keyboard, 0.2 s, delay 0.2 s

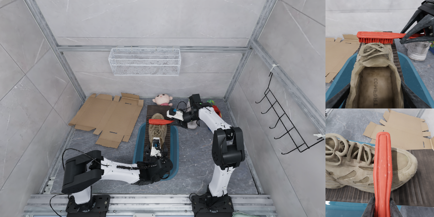R 55 727 509, -80 60 8, 0 -14 99, 19. L -24 751 385, 3 22 98, 100 1 -3, 71. Camera 899, 1 76 65, 100 -1 0

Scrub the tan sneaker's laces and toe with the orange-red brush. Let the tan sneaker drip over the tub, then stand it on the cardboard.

R> d1 r4 w19 i1 x19 L> x40
